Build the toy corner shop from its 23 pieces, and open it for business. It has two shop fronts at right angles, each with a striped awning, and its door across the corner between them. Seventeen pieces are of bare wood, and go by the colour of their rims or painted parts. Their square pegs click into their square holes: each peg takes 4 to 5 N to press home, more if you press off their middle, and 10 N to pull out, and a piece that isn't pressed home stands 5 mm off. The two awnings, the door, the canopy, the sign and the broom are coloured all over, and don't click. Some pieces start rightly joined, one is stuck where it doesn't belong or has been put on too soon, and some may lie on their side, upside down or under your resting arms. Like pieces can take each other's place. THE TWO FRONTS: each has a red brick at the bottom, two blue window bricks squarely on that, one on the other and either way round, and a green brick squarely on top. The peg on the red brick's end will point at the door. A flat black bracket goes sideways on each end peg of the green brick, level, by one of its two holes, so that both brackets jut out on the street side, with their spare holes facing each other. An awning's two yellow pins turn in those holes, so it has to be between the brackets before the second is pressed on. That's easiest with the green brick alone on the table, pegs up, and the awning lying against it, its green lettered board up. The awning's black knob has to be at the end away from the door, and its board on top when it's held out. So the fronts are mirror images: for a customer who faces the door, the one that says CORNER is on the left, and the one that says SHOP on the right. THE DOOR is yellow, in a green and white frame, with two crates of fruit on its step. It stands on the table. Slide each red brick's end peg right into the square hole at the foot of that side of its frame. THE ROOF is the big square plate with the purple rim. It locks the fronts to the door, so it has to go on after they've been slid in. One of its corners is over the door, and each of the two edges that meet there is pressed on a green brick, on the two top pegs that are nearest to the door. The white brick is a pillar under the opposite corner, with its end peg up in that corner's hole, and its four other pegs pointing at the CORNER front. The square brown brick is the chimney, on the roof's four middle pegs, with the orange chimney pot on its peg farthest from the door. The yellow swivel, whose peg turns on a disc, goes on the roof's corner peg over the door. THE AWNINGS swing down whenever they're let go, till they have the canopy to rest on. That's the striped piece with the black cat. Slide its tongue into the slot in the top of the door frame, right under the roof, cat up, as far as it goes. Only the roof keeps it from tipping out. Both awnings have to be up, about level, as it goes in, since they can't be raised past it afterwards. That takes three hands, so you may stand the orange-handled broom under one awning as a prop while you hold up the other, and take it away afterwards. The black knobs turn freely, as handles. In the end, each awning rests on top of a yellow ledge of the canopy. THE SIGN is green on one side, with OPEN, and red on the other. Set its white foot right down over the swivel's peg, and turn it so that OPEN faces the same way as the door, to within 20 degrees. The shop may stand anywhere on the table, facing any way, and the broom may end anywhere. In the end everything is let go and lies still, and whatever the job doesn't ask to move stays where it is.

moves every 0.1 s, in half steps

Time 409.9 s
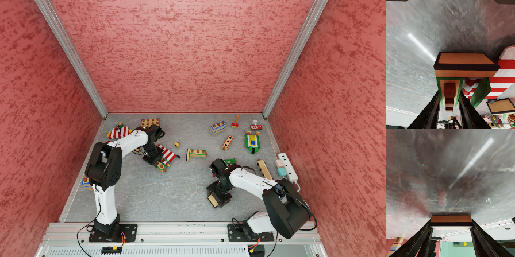C550 R528722315472594481558500419063 L454718362514598489556501583031

L500500500500486500490
L500500500501484498490
L500500500501486498490
L500500500503488500490
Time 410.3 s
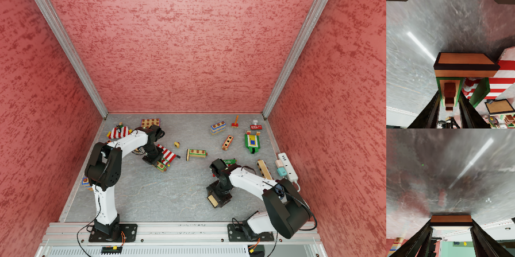C550 R528722315472594481558500419063 L454718362514598489554501584031

L500500500503492500490
L500500500500492500490
L500500500500494500490
hold
R502468501
